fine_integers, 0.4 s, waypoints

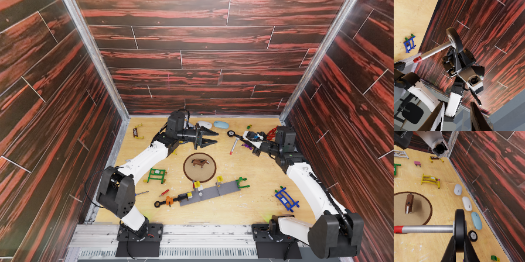R 344 -168 274, 60 72 -35, 78 -42 47, 12. L 317 -26 321, 1 -99 -15, 52 -12 85, 30. Camera -114 51 911, 62 0 -78, 0 -100 0
34362,-16850,27433,-18635,-15630,-16554,1170,31653,-2610,32128,16688,4720,-3966,2976

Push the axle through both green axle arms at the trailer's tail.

32193,-25987,23129,-26551,-7742,-10778,0,31653,-2611,32128,16692,4718,-3954,3050
